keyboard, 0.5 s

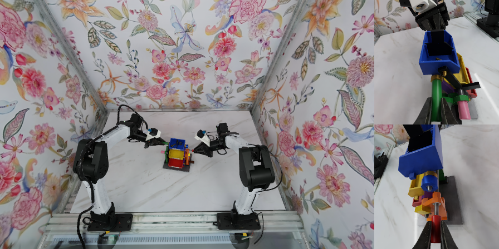R 50 779 452, -87 49 2, 16 25 95, 13. L -137 744 481, 91 42 -8, -16 15 -98, 13. Camera 901, 0 77 64, 100 0 0

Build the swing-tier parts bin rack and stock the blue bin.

R> a1 s1 x13 L> x13
